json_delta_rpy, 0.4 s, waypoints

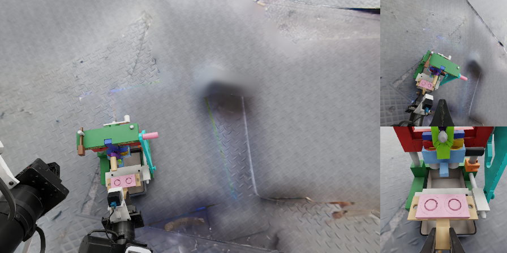R 298 97 92, 87 -8 -49, -12 -99 -4, 18. L 323 138 427, 66 -16 -73, 22 -89 39, 0. Camera 165 -64 875, 34 -10 -93, -29 -96 0

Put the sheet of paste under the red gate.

{"right": {"position": {"x": 18.4, "y": -3.1, "z": -1.1}, "rotation": {"roll": -2.3, "pitch": -1.0, "yaw": -0.9}, "grip": 0.00}, "left": {"position": {"x": 0.0, "y": 0.1, "z": 0.2}}}
